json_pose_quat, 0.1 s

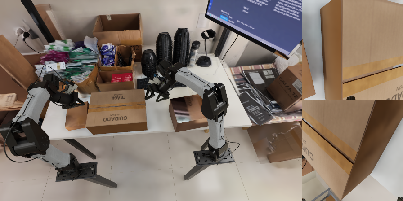R 317 -68 170, -20 64 -74, 22 -70 -68, 91. L 327 332 176, 20 -49 -85, 1 -87 50, 0. Camera -179 -32 907, 55 -3 -83, -10 -99 -3
{"right": {"position": [0.317, -0.068, 0.170], "rotation": [0.358, -0.921, -0.140, 0.056], "gripper": 0.091}, "left": {"position": [0.327, 0.332, 0.176], "rotation": [0.258, 0.961, 0.031, 0.095], "gripper": 0.000}}

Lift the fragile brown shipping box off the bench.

{"right": {"position": [0.316, -0.049, 0.160], "rotation": [0.364, -0.916, -0.155, 0.061], "gripper": 0.092}, "left": {"position": [0.321, 0.355, 0.143], "rotation": [0.284, 0.954, 0.021, 0.088]}}
